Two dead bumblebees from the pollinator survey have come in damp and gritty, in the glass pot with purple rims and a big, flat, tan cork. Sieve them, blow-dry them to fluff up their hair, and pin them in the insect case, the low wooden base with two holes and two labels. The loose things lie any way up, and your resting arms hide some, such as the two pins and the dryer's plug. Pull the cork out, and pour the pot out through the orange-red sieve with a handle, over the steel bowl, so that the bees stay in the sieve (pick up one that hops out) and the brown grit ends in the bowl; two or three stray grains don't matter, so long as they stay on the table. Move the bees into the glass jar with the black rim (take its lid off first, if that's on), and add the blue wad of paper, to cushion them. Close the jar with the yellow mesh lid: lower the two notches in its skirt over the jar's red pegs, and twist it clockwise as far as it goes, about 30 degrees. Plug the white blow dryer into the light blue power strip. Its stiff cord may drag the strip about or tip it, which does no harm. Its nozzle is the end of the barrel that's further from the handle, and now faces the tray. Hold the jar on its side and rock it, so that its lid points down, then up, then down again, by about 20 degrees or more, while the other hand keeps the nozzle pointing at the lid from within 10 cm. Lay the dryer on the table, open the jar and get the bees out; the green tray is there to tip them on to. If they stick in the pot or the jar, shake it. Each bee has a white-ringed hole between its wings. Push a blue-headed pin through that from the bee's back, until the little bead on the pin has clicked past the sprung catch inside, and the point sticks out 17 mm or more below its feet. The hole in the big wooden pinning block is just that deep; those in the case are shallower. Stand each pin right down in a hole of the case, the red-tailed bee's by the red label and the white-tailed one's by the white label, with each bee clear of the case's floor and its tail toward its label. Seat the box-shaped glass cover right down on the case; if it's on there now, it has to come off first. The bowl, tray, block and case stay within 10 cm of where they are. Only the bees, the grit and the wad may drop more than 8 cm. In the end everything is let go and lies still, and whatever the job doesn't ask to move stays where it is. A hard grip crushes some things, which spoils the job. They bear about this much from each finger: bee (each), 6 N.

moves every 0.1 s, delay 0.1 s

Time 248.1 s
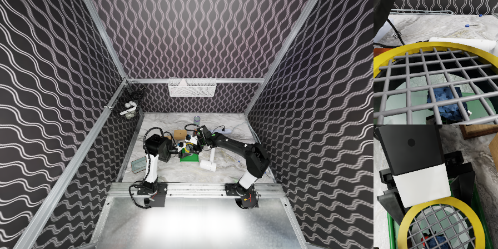C551 R505694351436576512520501598093 L505711352599514508508501400070

R498513504500504499500
R499512503500504499500
R499515503500503498500
R499517501499503498500
R500519501499503497500
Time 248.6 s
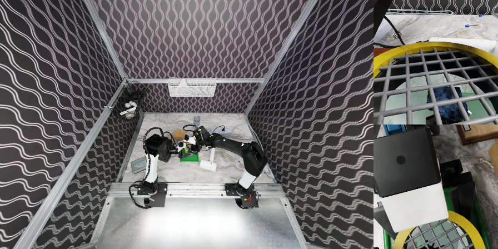C551 R503695352435575513520501598093 L505711352599514508508501400070

R500517501499503497500
R502514501499503497500
R504512501499504498500
R505509501500504498500
R505509501500503498500
